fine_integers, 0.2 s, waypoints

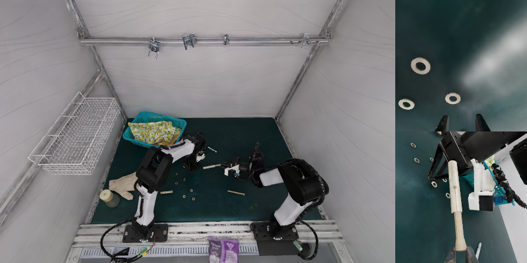R 303 -79 92, 33 91 -26, 68 -4 73, 10. L 305 93 29, -6 2 -100, -70 -71 2, 26. Camera -126 68 882, 65 -2 -76, -2 -100 1
30282,-7905,9241,-11780,-20160,-17639,1019,30480,9269,2915,-29055,11891,945,2562

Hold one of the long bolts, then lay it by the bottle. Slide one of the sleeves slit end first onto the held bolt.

30189,-8212,8106,-12533,-17782,-16184,0,31304,9318,3914,-29017,11971,153,2574
